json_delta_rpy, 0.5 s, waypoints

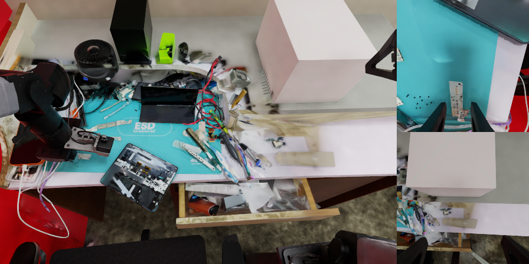R 277 -358 315, 52 -1 -86, -1 -100 0, 92. L 298 262 24, -3 1 -100, -98 18 3, 32. Camera 48 1 556, 48 -9 -87, -10 -99 5

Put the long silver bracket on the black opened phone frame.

{"left": {"position": {"x": 2.1, "y": -0.8, "z": -13.4}, "rotation": {"roll": -0.1, "pitch": -0.9, "yaw": 1.7}, "grip": 0.33}}
